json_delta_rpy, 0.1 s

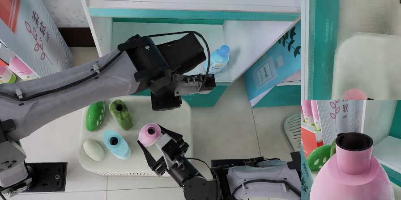R 96 -25 120, 75 64 -15, 65 -76 2, 60. L 196 -80 140, 4 -32 -94, -100 -6 -2, 28. Camera 5 9 703, 31 -6 -95, -2 -100 5

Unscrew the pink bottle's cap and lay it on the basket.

{"right": {"position": {"x": -0.3, "y": -0.3, "z": 0.1}, "grip": 0.21}, "left": {"position": {"x": 0.6, "y": -1.2, "z": -15.5}, "rotation": {"roll": -0.2, "pitch": 0.0, "yaw": -0.6}, "grip": 0.00}}
